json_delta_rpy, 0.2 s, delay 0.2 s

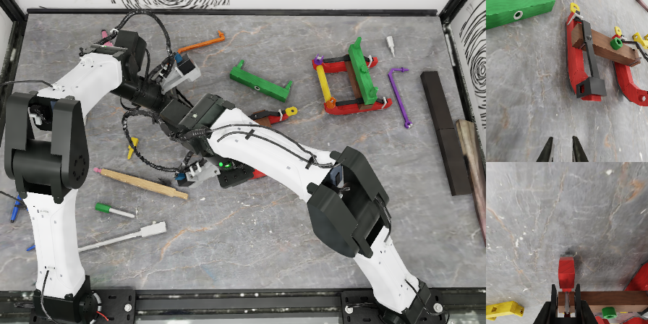R 276 -8 78, 9 -28 -96, 96 29 0, 23. L 417 101 57, -11 -80 -59, -85 -23 47, 15. Camera -7 5 853, 36 -2 -93, -1 -100 2

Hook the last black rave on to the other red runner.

{"right": {"position": {"x": -0.5, "y": 0.4, "z": -2.4}, "rotation": {"roll": -1.1, "pitch": -0.3, "yaw": 0.1}, "grip": 0.23}}
